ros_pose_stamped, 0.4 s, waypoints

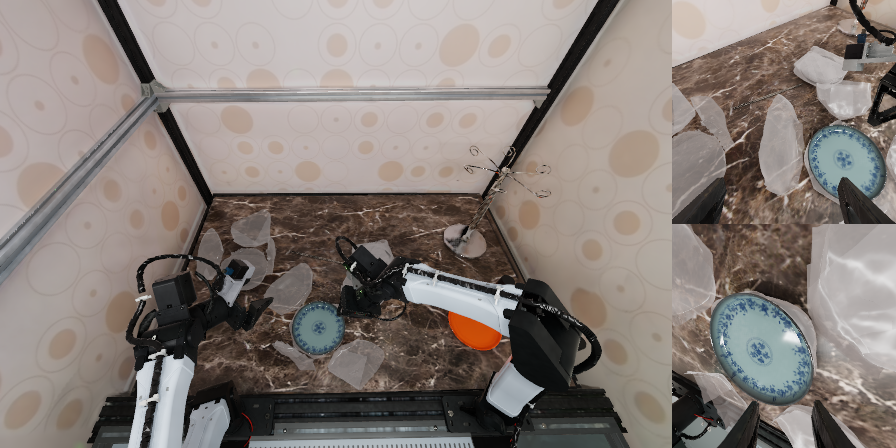R 220 28 83, -1 45 -89, 3 -89 -45, 34. L 235 245 191, 65 -57 -50, -65 -76 0, 83. Camera -58 62 795, 64 -1 -77, -1 -100 1
right_pose: {position: {x: 0.2200, y: 0.0275, z: 0.0834}, orientation: {x: -0.973, y: -0.018, z: 0.003, w: 0.229}}
right_gripper: {position: 0.0338}
left_pose: {position: {x: 0.2346, y: 0.2449, z: 0.1906}, orientation: {x: 0.812, y: -0.302, z: 0.467, w: 0.176}}
left_gripper: {position: 0.0830}

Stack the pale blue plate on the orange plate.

right_pose: {position: {x: 0.2110, y: 0.0115, z: 0.0798}, orientation: {x: -0.978, y: -0.037, z: 0.018, w: 0.206}}
right_gripper: {position: 0.0335}
left_pose: {position: {x: 0.2346, y: 0.2448, z: 0.1906}, orientation: {x: 0.812, y: -0.302, z: 0.468, w: 0.176}}
left_gripper: {position: 0.0819}
